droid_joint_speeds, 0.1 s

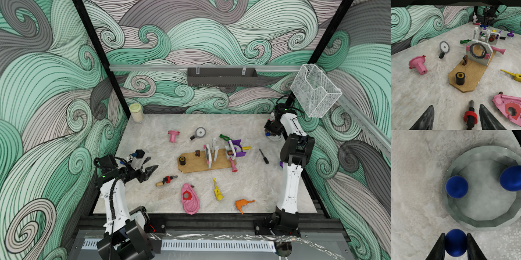R joints -12 144 132 -63 -1 25, 538 -409 45, 26 -3 -97, -57 -81 -13, 26. L joints 34 53 36 -47 66 61, 231 273 193, 65 -67 -36, -71 -70 1, 58. Camera -132 66 861, 65 1 -76, 1 -100 0

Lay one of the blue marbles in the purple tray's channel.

[0.22, -0.28, -0.27, 0.03, 0.01, -0.17, 1.00, 0.00, 0.00, 0.00, 0.00, 0.00, 0.00, 0.38]
